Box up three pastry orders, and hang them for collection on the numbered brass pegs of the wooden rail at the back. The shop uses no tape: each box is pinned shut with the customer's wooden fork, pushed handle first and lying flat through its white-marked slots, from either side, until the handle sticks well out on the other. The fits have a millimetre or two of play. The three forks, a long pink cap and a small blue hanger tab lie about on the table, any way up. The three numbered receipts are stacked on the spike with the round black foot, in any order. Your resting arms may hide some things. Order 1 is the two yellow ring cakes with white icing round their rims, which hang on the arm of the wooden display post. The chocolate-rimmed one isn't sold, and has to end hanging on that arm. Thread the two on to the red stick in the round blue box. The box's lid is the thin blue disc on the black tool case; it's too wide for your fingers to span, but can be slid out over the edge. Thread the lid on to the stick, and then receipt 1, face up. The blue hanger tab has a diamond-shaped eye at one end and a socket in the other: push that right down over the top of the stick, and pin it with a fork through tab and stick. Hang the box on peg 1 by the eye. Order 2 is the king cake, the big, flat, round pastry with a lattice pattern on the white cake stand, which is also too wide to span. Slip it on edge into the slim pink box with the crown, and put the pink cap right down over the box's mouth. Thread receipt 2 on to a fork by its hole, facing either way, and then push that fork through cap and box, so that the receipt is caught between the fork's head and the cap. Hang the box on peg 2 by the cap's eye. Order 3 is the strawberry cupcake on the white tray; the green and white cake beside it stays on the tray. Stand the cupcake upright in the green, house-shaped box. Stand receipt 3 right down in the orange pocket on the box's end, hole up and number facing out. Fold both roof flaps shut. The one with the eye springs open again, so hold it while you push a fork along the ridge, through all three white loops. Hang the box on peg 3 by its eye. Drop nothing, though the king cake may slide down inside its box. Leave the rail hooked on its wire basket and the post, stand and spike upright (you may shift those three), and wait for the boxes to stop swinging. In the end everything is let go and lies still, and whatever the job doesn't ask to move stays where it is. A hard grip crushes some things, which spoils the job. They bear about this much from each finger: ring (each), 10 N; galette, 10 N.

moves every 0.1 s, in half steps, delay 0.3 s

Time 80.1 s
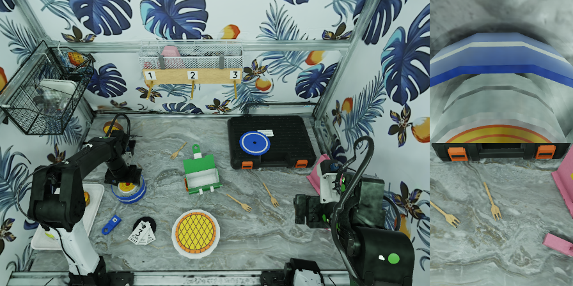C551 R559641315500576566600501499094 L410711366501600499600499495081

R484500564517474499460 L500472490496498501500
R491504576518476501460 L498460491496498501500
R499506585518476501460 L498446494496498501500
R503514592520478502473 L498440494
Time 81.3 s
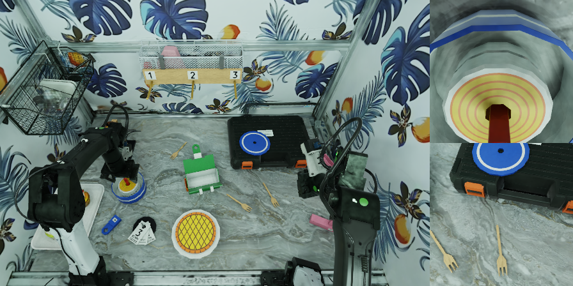C551 R559652344480568571597502525000 L410701364500600493600499495081

R497524589518472504500 L500450510512500499500
R497526589518472504500 L500454510512500499500
R495514588522470503500 L502458509510500500500
R495506591525470503500 L502462506510500500500
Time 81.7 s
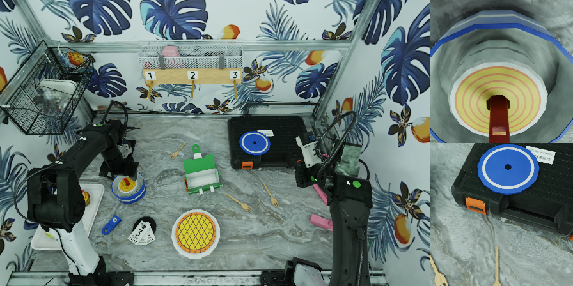C551 R559659356470565570593504536000 L410698365500600494600499495081

R495504591525470503500 L501464504510498500500
R494504589522470503500 L500466503510498500500
R494502589522470503500 L500466503510498500500
R494502589524470504500 L501466504510498500500
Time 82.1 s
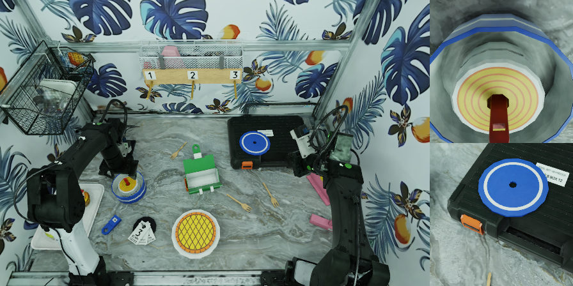C551 R558665370460561568588504548000 L410697366500600495600499495081

R494506586522470505500 L500472503507498499500
R493512585518470506500 L501482504
R493512585518470506500 L500494503
R493514582516470508500
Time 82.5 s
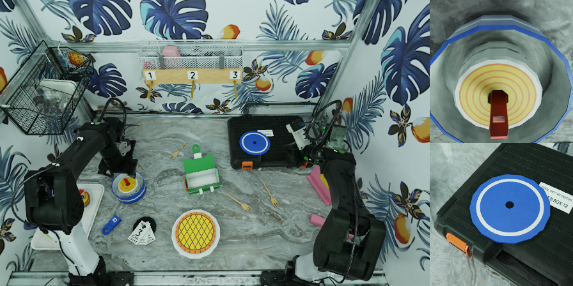C551 R558671383450557566581504558000 L411693366501600498600499495081

R494518579515470509500
R492522577512470509500
R490510551511476507500
R490514549509476508500
